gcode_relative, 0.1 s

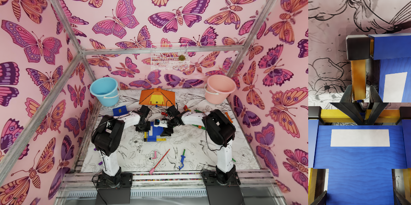R 308 21 20, -1 60 -80, 100 1 -1, 75. L 315 135 16, 14 -15 -98, -2 -99 15, 20. Camera -118 65 872, 63 0 -78, -2 -100 -2

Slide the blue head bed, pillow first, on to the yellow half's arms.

T1 G91 G1 X0.2 Y1.0 Z-0.2 A-0.3 B0.2 C-0.1 S60.7
T2 G91 G1 X0.0 Y0.0 Z0.0 A0.1 B0.0 C0.0 S19.4
